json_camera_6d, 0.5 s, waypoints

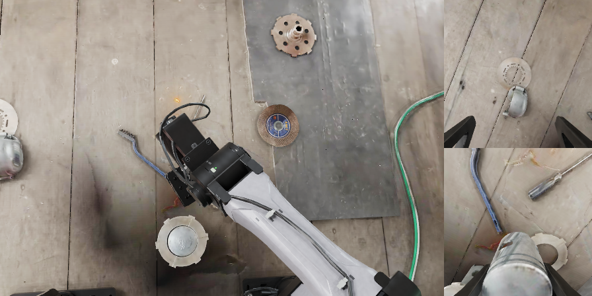R -56 54 683, -23 7 97, 83 -51 23, 58. L -437 -51 539, -29 -20 94, 91 -37 20, 92. Camera 767, 15 -18 -97
{"right": {"position": [-0.056, 0.054, 0.683], "rotation": [-0.511, -0.858, -0.058, 0.828, -0.509, 0.235], "gripper": 0.058}, "left": {"position": [-0.437, -0.051, 0.539], "rotation": [-0.309, -0.906, -0.289, 0.907, -0.372, 0.197], "gripper": 0.092}}

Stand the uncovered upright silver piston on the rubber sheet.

{"right": {"position": [0.154, 0.034, 0.706], "rotation": [0.077, -0.997, 0.007, 0.988, 0.078, 0.133], "gripper": 0.018}, "left": {"position": [-0.437, -0.051, 0.539], "rotation": [-0.309, -0.906, -0.290, 0.907, -0.372, 0.197], "gripper": 0.092}}
